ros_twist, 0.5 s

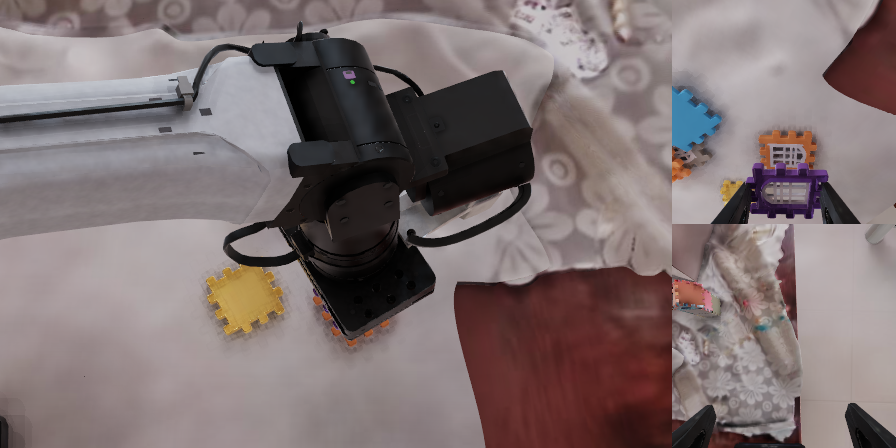R 270 -438 310, 45 2 -89, 1 -100 -2, 95. L 90 32 55, 2 2 -100, -91 -41 -3, 50. Camera -118 13 711, 36 4 -93, -11 -99 -9

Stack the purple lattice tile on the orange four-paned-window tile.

right_twist: {linear: {x: 0.000, y: 0.000, z: 0.000}, angular: {x: 0.00, y: 0.00, z: 0.00}}
right_gripper: {position: 0.095}
left_twist: {linear: {x: 0.000, y: 0.000, z: -0.035}, angular: {x: 0.02, y: 0.03, z: 0.00}}
left_gripper: {position: 0.040}
